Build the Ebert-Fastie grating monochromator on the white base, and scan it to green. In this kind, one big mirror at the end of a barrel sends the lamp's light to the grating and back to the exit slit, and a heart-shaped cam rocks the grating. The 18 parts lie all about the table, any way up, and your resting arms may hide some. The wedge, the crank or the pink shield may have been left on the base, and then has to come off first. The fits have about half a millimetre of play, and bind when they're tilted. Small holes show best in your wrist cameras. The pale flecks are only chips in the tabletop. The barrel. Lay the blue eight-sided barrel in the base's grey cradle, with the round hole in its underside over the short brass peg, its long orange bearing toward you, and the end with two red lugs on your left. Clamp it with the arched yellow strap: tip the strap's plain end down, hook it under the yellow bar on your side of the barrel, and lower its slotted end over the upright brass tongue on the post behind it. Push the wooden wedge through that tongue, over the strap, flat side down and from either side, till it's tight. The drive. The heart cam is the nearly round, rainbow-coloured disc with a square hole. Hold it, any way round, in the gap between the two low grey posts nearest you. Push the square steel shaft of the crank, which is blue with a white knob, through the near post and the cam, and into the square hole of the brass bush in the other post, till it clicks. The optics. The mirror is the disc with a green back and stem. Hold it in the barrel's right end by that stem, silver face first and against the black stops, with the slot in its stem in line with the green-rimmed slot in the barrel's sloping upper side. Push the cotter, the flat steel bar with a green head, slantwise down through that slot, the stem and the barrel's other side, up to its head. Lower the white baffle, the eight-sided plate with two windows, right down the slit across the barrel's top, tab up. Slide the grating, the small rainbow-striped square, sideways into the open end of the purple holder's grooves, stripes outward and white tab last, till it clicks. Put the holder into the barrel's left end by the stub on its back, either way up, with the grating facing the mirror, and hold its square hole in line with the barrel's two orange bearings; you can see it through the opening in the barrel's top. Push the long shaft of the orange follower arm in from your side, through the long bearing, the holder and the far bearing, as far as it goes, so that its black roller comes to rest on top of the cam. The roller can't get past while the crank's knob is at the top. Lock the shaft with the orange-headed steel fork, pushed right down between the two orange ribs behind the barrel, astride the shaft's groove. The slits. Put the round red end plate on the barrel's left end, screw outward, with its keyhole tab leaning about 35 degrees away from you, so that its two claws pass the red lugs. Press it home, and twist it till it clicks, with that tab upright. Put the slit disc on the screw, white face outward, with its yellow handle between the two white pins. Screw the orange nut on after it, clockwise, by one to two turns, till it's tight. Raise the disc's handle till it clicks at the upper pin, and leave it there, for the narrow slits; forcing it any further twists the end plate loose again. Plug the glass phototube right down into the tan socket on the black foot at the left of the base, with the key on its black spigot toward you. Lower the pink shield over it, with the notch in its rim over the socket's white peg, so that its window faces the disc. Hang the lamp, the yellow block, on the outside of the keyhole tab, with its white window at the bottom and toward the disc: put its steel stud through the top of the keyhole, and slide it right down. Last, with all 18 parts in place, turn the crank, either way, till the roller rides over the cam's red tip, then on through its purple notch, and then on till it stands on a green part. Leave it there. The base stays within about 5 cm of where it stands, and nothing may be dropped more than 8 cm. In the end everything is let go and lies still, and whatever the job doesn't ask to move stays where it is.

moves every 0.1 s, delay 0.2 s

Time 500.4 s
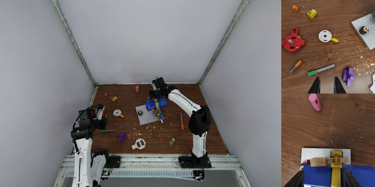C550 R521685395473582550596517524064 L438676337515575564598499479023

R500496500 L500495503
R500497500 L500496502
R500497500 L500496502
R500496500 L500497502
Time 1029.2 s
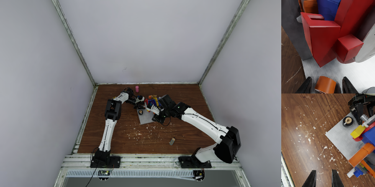C550 R521684343451584522548505588026 L508721393591535480478501403050

L499503500499500501464
L499503500499500501480
L499502501500500500485
L499502501499500500485
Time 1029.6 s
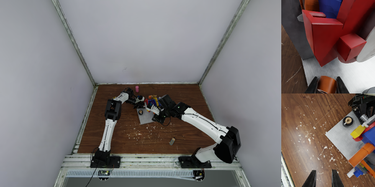C550 R521684343451584522548505588026 L508721393591535480478501402030

L499502501500500501485
L499502501
L499502501
L499503501
L499503501
L499502501
L499502501
L499502501
L499502501
L499502501
L499502501
L499503501
L499504500
L499504500
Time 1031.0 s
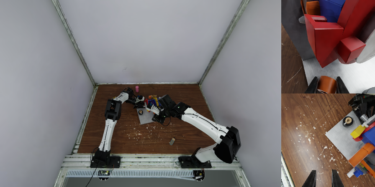C550 R521684343451584522548505588026 L508721393591535480478501402030

L499505500
L495503500
L491502501
L488501502
L485501503
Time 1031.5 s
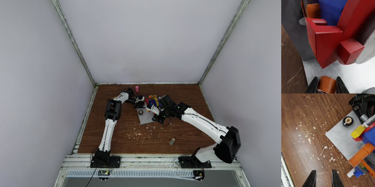C550 R521684343451584522548505588026 L508720393591535480478501402030

L483504502
L484508500497500501490
L485510498496500501490
L485509498496500501490
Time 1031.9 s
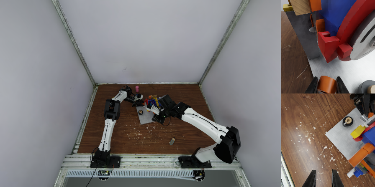C550 R521684343451584522548505588026 L505716396592535481478504403030

L485507498496500501490
L485506499497500501490
L484506498497501501490
L485507498496501501490
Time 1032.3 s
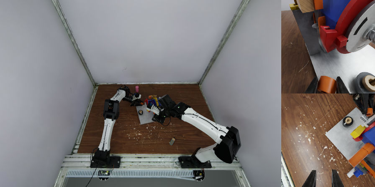C550 R521684343451584522548505588026 L501715396592535481478503402030

L485507497496501501490
L484507496495500501490
L482510492494496507490
L480512490493493513490
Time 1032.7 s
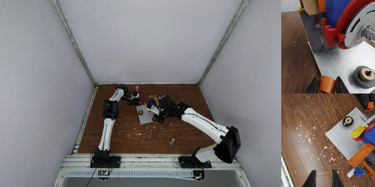C550 R521684343451584522548505588026 L497714398592535481478504403030

L479511489493490518490
L480499498499488520490
L479495502502487520490
L478499503501486521490
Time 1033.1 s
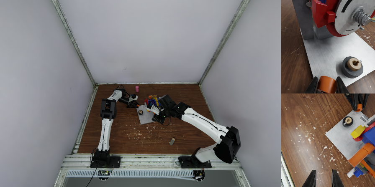C550 R521684343451584522548505588026 L491718392588543481484491402030

L476505503499485522490
L476508501498485522490
L475507500497485522490
L475505499498485522490
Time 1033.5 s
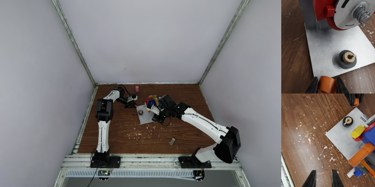C550 R521684343451584522548505588026 L486716390580559490497488401030

L474504499498485522490
L474504497498484523490
L475505497498485523490
L475505496498485523490
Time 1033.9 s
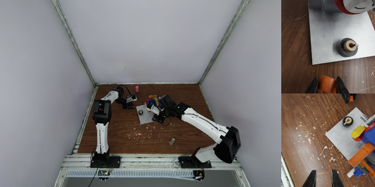C550 R521684343451584522548505588026 L479717388567574497512485402030

L475505496497485522490
L476505494497485522490
L476504493497485522490
L476503491497485523490
